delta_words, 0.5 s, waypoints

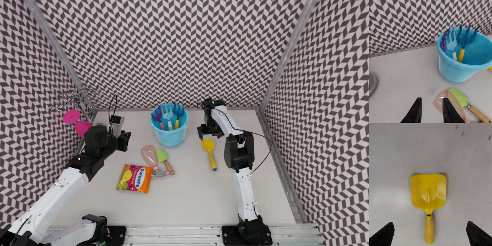R 130 798 559, 0 100 0, 99 0 13, 92. L -270 622 462, 24 46 86, 96 0 -27, 28. Camera 881, -1 77 64, 100 1 0

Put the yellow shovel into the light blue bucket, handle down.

R left 4 down 64 away 22 tipaway 0 open 1 L right 1 down 1 cw 1 open 1
